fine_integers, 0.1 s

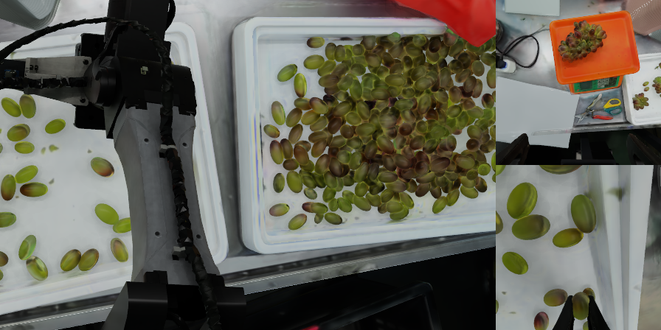R 446 -277 52, 12 -2 -99, 99 -10 12, 15. L 275 254 385, 47 -1 -88, 0 -100 2, 93. Camera 377 -51 1054, -4 -38 -92, -4 -92 39
44582,-27704,5191,22602,20430,1194,1498,27525,25365,38523,30329,86,7565,9320

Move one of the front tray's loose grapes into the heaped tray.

44145,-31900,7879,23416,19370,1241,1446,27522,25353,38522,30324,86,7564,9320
